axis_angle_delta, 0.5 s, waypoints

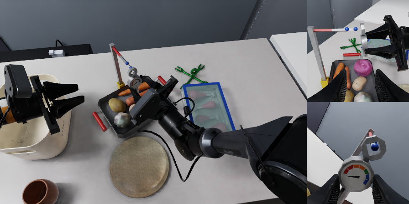R 405 -38 184, 86 50 -5, 46 -73 50, 39. L 363 122 233, 39 -88 -26, -92 -40 -2, 33. Camera 60 -30 639, 53 -7 -85, -14 -99 0

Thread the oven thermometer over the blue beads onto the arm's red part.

right position: 0.6 -0.3 -0.2; rotation: 0.59 0.54 0.59 0.9; gripper: 0.0
left position: 0.0 0.1 0.0; rotation: -0.73 0.62 0.28 0.1; gripper: 3.4
